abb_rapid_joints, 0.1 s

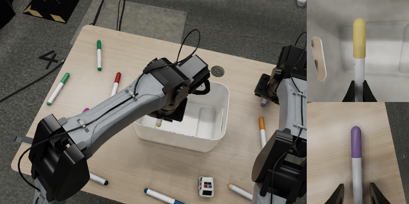R joints -5 148 132 -52 3 7, 582 -289 23, 36 -9 -93, -22 -98 1, 41. L joints -33 119 110 -74 -12 -34, 375 26 129, 20 12 -97, 3 -99 -11, 13. Camera 61 -35 807, 44 12 -89, 27 -96 0
T_ROB_R: MoveAbsJ [-4.9,147.5,131.6,-52.2,3.2,7.1], vmax, fine, tool0;
T_ROB_R: g_MoveTo 40.5;
T_ROB_L: MoveAbsJ [-33.2,118.9,109.5,-74.3,-12.2,-33.8], vmax, fine, tool0;
T_ROB_L: g_MoveTo 13.3;

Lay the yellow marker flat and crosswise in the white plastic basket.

T_ROB_R: MoveAbsJ [-4.9,149.4,132.7,-50.5,3.1,7.1], vmax, fine, tool0;
T_ROB_R: g_MoveTo 40.2;
T_ROB_L: MoveAbsJ [-32.0,119.5,100.7,-66.1,-14.6,-33.6], vmax, fine, tool0;
T_ROB_L: g_MoveTo 0.0;
